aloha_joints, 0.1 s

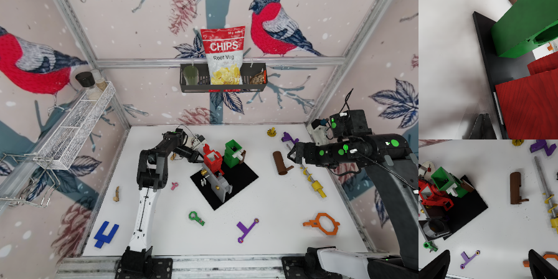R joints 4 76 95 -78 -9 11, 290 -260 297, 48 21 -85, -1 -97 -25, 89. L joints -9 152 124 -63 58 46, 470 89 14, -14 -84 -53, -76 -25 61, 0. Camera -51 62 798, 65 0 -76, -1 -100 -1
[-0.160, 2.649, 2.170, -1.098, 1.020, 0.795, 0.00, 0.071, 1.322, 1.662, -1.370, -0.165, 0.184, 1.00]

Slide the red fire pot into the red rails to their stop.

[-0.149, 2.620, 2.176, -1.113, 1.054, 0.786, 0.00, 0.071, 1.322, 1.662, -1.370, -0.165, 0.184, 1.00]
